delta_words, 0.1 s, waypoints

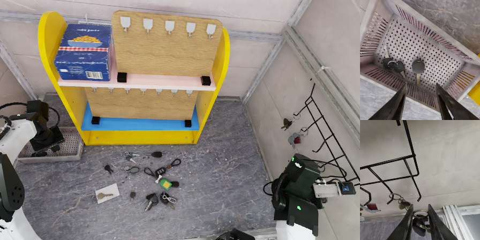R 514 541 173, 94 30 13, 5 25 -97, 28. L -426 791 389, -14 97 19, 79 -1 61, 53. Camera 861, 11 81 58, 99 -14 0

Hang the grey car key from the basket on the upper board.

R right 1 up 2 away 2 tipaway 0 close 10 L left 3 down 1 near 2 tipnear 1 ccw 1 open 1
